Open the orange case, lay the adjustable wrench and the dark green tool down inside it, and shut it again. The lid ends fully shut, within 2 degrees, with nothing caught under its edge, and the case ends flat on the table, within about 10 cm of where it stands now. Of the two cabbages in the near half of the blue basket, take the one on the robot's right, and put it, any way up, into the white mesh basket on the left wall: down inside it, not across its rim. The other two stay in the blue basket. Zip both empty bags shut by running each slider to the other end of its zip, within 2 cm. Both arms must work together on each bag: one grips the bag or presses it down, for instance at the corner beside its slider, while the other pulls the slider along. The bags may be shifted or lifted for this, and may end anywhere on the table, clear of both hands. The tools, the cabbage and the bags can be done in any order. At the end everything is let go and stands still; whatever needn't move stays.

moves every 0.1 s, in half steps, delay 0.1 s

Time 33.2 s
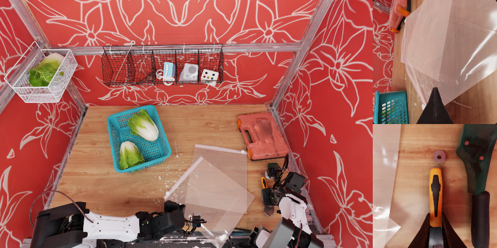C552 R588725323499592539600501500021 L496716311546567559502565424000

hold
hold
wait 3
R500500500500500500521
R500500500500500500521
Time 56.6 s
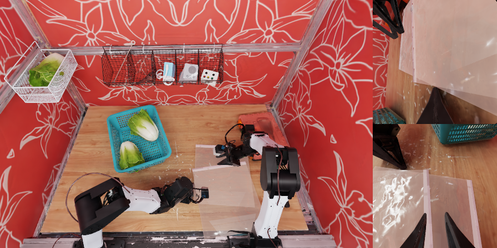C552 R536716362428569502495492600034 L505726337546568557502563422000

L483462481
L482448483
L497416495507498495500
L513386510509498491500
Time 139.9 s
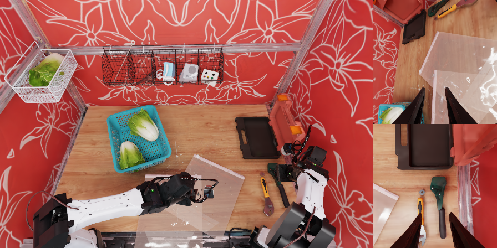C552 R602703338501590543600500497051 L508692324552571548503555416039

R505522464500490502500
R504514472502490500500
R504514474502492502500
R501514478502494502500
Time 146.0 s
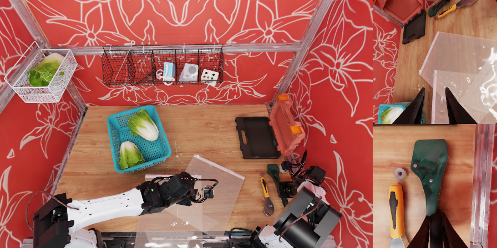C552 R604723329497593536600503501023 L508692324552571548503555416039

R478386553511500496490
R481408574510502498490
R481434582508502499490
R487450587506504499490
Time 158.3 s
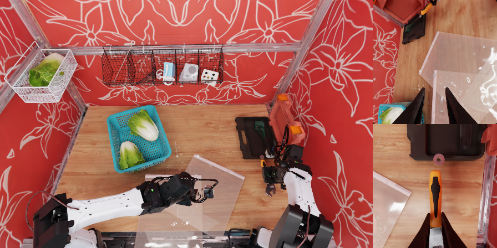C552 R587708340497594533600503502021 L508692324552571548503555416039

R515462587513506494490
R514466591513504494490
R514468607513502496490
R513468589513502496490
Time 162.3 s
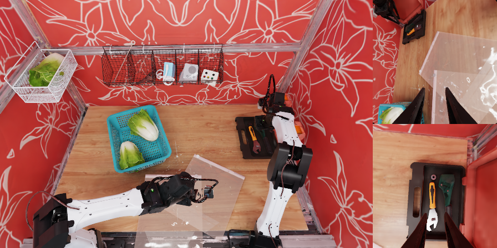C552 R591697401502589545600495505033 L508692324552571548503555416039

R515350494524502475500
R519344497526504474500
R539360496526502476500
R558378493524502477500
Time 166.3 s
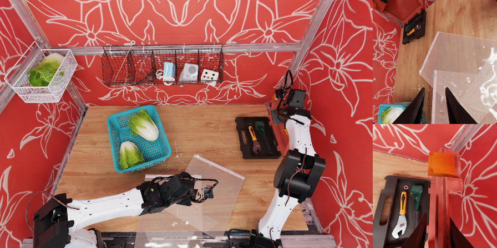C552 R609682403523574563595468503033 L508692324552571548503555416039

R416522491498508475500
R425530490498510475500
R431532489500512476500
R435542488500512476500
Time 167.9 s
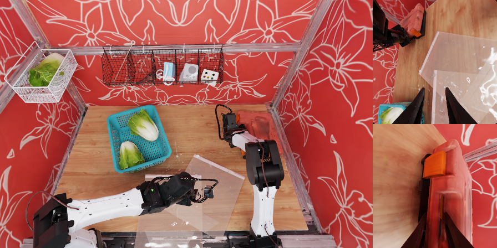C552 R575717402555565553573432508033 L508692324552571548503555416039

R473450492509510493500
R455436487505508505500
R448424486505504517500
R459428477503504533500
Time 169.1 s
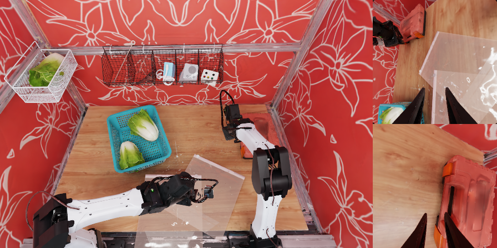C552 R559706396517586548595472516033 L508692324552571548503555416039

R458444469497494558500
R467448479500496542500
R474456484502498527500
R483460491504500513500
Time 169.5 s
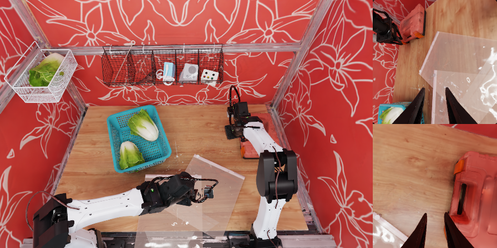C552 R555703392495589545598496519033 L508692324552571548503555416039

R491462493507502507500
R495462495507504505500
R496462497508504503500
R498468498508502503500
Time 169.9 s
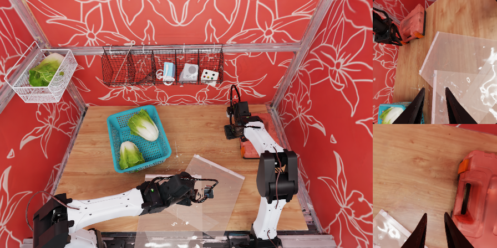C552 R554702392492589545598500519033 L508692324552571548503555416039

R500480498
R500494498
R500504500
R500508500
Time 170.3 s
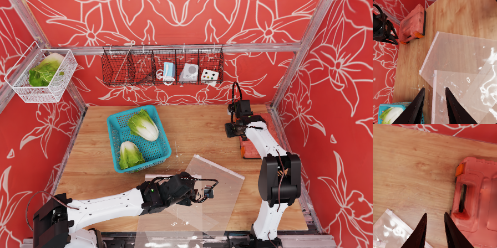C552 R554698392491587548598500519033 L508692324552571548503555416039

R500508500
R500508500
R500508500
R500508500
R500508500
R500508500
R500508500
R500508500
R500506500
R500506500
R500506500
R500506500
R500506500
R502506498
R500506498
R500506500
hold
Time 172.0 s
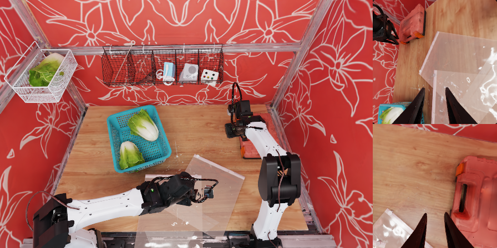C552 R554698391491588547598500518033 L508692324552571548503555416039

done
